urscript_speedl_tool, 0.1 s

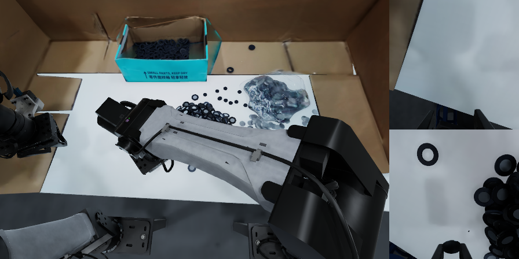R -110 505 143, -12 99 8, 79 5 61, 18. L -359 448 159, 0 100 3, 92 -1 39, 38. Camera 567, -2 91 41, 100 2 0

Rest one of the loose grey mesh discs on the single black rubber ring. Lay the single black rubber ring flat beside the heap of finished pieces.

speedl(in_tool([0.170, -0.035, 0.054, 0.06, 0.08, -0.28]), a=5) # right
rq_move(246) # right
speedl(in_tool([0.002, -0.014, 0.000, 0.00, 0.00, 0.00]), a=5) # left
rq_move(149) # left
